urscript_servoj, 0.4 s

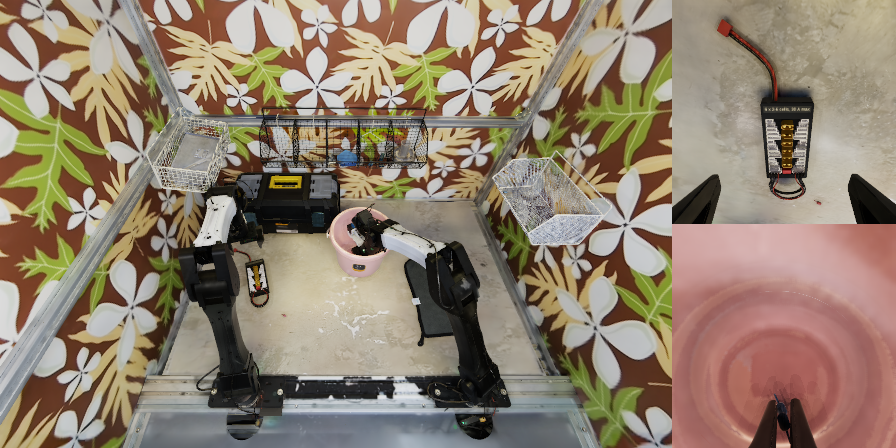R joints 32 130 102 -45 0 -1, 425 -35 29, 23 14 -96, 53 -85 0, 7. L joints 8 122 113 -82 1 -10, 402 365 126, -2 -1 -100, 30 -95 0, 89. Camera -117 66 894, 63 0 -78, 0 -100 0
servoj([0.5500, 2.2720, 1.7813, -0.7830, -0.0033, -0.0142]) # right
rq_move(236) # right
servoj([0.1328, 2.1284, 1.9658, -1.4234, 0.0164, -0.1715]) # left
rq_move(11) # left

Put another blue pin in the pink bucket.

servoj([0.5501, 2.2688, 1.7880, -0.7927, -0.0033, -0.0142]) # right
rq_move(195) # right
rq_move(12) # left
